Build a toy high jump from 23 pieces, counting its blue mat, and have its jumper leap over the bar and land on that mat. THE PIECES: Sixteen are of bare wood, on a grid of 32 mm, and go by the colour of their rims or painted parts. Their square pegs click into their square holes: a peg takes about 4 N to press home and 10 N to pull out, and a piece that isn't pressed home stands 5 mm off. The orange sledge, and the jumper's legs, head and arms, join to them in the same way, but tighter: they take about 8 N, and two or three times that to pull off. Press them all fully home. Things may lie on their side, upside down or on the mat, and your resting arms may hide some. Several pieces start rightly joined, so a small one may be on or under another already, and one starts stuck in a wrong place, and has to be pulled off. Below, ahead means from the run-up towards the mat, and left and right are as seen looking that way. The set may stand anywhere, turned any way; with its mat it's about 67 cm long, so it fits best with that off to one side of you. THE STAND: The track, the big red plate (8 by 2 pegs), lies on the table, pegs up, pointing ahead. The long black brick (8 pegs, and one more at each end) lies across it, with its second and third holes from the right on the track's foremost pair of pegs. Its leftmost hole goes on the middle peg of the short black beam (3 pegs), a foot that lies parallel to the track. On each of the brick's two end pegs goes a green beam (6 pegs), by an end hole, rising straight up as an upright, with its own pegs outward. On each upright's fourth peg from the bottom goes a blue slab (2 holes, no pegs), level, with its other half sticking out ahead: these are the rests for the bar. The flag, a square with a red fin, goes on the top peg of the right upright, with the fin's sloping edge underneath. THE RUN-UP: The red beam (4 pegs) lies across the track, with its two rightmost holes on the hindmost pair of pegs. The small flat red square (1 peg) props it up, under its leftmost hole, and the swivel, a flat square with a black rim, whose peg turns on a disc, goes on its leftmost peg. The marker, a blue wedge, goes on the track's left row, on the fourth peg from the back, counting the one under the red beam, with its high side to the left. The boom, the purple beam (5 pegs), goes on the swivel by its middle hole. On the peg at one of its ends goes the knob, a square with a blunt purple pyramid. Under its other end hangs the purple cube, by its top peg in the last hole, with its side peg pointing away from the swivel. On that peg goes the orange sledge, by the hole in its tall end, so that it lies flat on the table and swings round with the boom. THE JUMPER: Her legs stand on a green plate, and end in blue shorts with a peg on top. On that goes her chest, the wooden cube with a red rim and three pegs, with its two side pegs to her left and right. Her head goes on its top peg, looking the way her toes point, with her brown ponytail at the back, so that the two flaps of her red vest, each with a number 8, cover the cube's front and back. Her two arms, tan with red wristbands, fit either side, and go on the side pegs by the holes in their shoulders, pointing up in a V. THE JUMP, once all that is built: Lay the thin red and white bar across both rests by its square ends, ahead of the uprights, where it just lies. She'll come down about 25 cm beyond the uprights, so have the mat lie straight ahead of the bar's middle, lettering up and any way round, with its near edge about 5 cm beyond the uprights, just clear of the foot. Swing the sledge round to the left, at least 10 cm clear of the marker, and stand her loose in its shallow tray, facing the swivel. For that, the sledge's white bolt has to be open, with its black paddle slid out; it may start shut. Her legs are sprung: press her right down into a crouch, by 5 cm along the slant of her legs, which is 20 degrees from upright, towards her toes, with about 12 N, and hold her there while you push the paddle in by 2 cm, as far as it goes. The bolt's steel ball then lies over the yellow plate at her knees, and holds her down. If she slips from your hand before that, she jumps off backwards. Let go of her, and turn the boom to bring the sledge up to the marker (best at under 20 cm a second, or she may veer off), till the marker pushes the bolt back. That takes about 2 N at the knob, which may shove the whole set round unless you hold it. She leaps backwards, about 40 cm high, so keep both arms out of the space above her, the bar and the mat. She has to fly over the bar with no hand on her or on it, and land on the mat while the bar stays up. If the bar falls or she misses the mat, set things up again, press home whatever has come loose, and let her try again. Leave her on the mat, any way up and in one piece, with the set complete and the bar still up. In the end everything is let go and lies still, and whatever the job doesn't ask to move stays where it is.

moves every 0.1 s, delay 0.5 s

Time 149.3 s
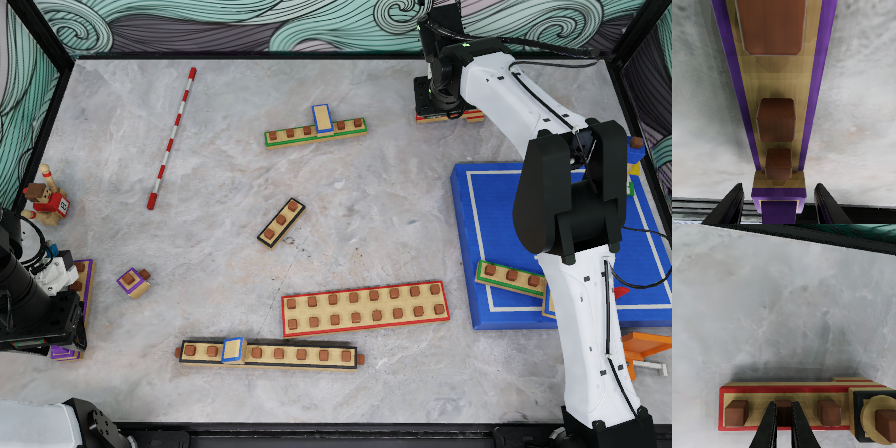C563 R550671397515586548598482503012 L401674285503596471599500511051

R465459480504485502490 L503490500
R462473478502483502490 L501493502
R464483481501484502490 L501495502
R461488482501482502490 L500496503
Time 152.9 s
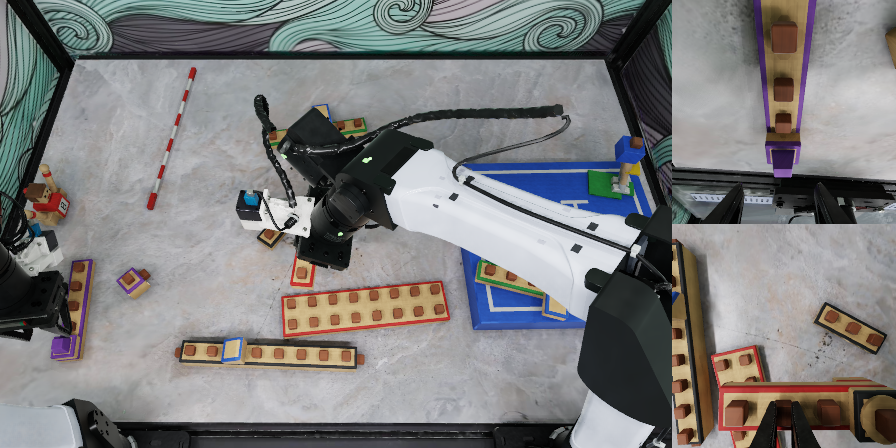C563 R488652313459591503510501599012 L400663288503596472599500511051

R481499495504493510490
R483499495504493509490
R483498497504494509490
R483497497503494509490
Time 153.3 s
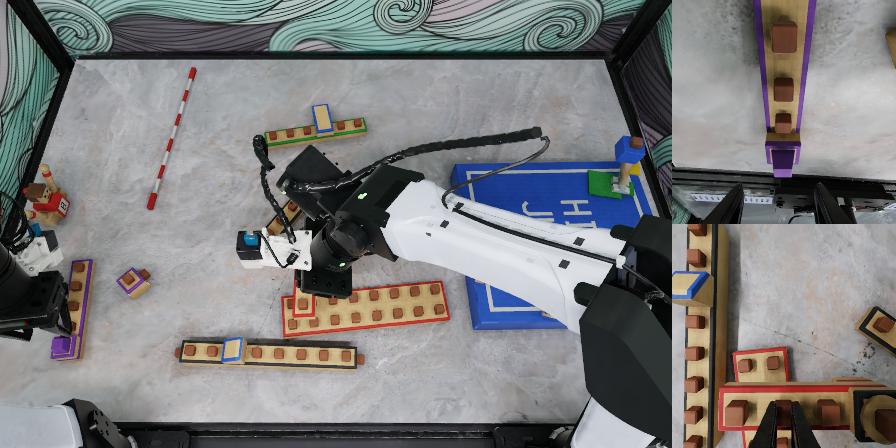C563 R488659305458590496499504600012 L400663288503596472599500511051

R484496498503495508490
R484496499503495508490
R484498499503496508490
R485498499502496507490
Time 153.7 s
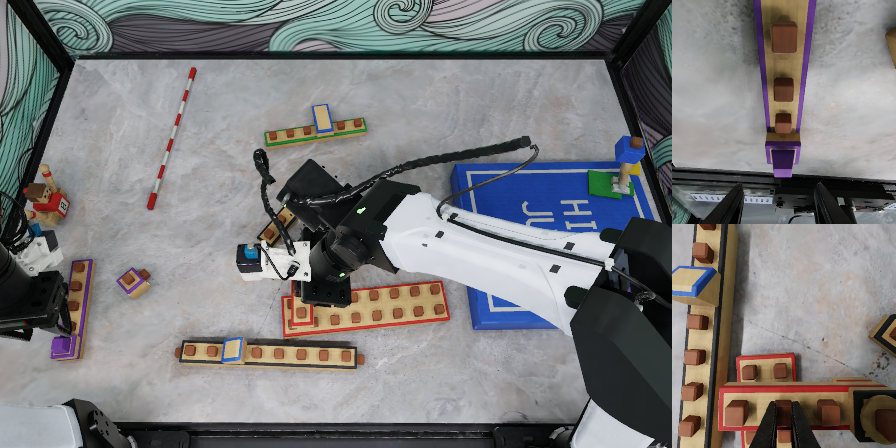C563 R487663303456590495495503600012 L400663288503596472599500511051

R485496499502496507490
R485494500502496507490
R485494500502496507490
R486495500502497506490
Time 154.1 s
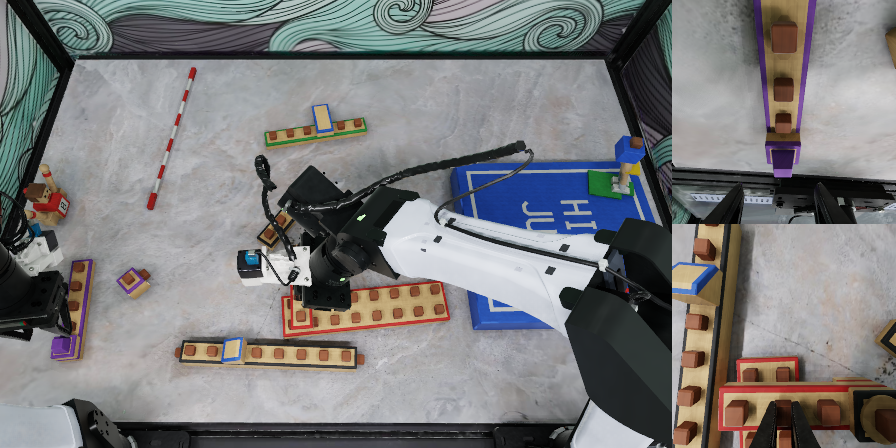C563 R486664302455589495493502600012 L400663288503596472599500511051

R486495500502497506490
R488496500502497505490
R492497500501498504490
R496499501
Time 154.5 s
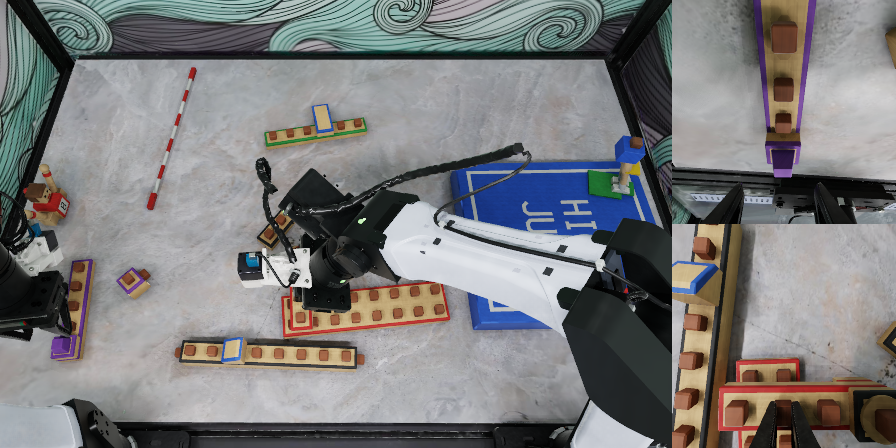C563 R486665302454589496493501600012 L400663288503596472599500511051

hold
hold
R501502500
R502502500
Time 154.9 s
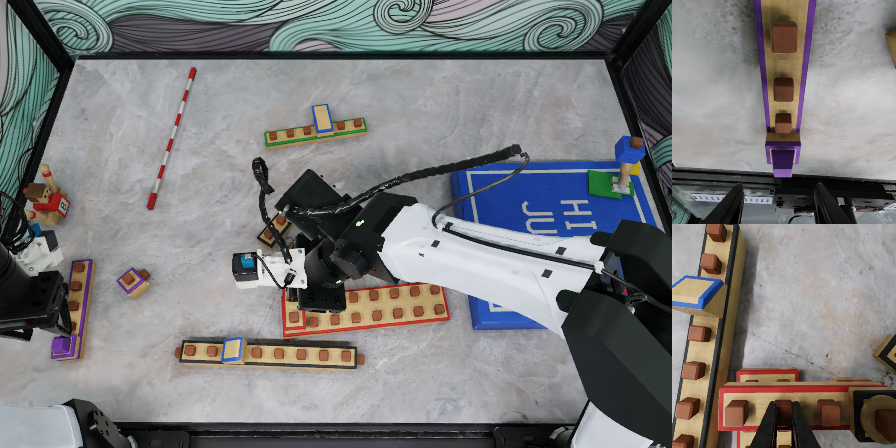C563 R483664302450587496490499600012 L400663288503596472599500511051

R502502500
R502502500
R501502500
R501502500
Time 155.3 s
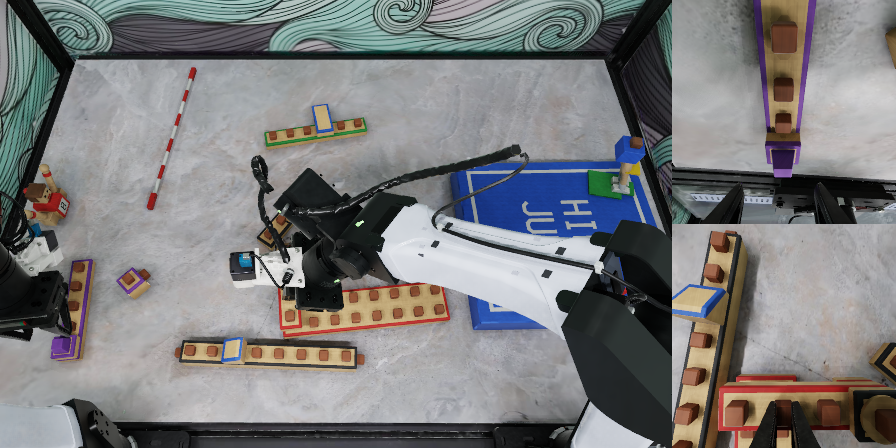C563 R482663302449586496490499599012 L400663288503596472599500511051

R501502500
hold
R501504500
R500507499
R500508499
R499508500
R498507501
R498507501
R498507500
R498506500
R498505500
R499504500
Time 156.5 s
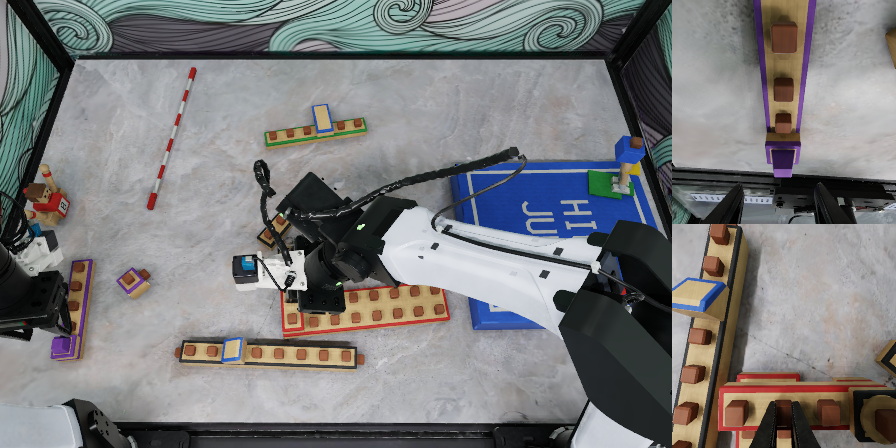C563 R483665302449586495490499599012 L400663288503596472599500511051

R499504500
R499504500
R499504500
R499502500
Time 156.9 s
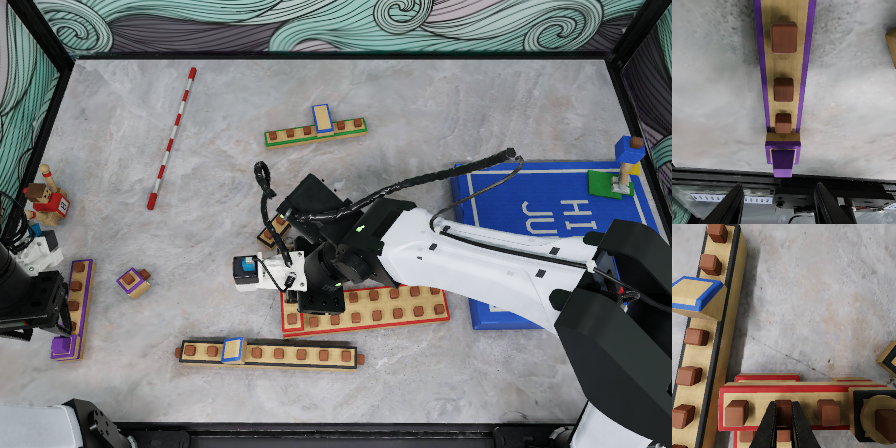C563 R483665302449586496490499599012 L400663288503596472599500511051

hold
hold
hold
R501502500500500499490
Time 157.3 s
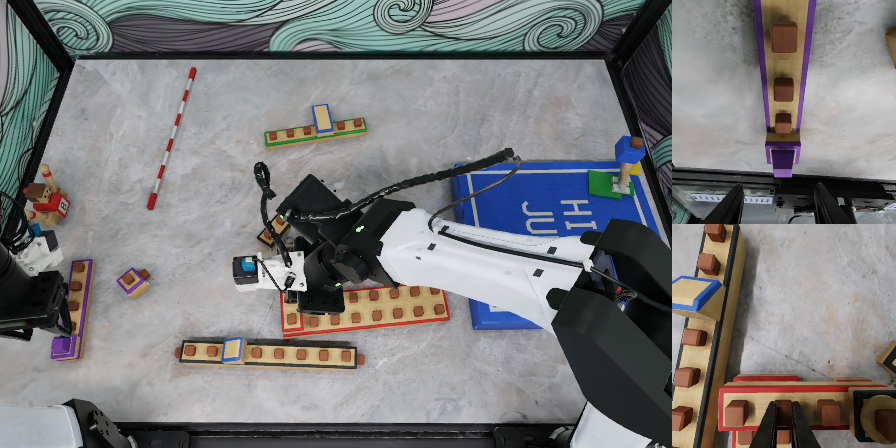C563 R483666302449586496490499599012 L400663288503596472599500511051

R502504499
R504510498499500497490
R507515498499500495490
R514523495498500491490
R520528493497501489490
R527537491496501485490
R535546488495501481490
R537547487494501480490
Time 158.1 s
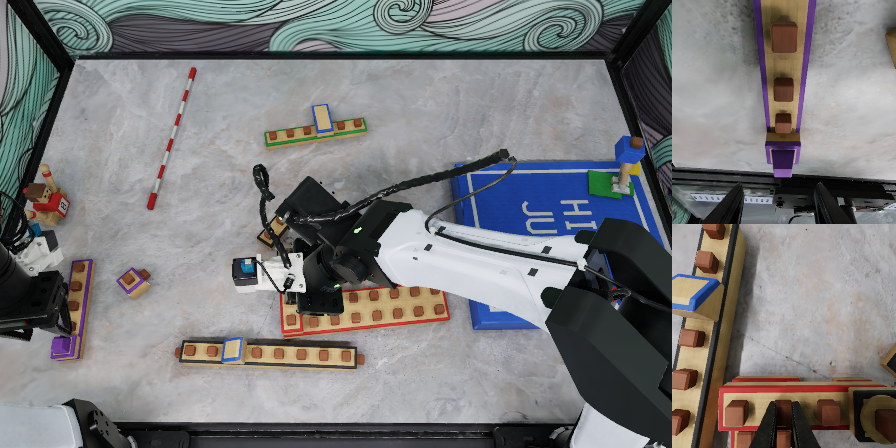C563 R482667302449586495489499599012 L400663288503596472599500511051

R539547485494501479490
R539545486494501479490
R539545486494501479490
R539545486494501479490
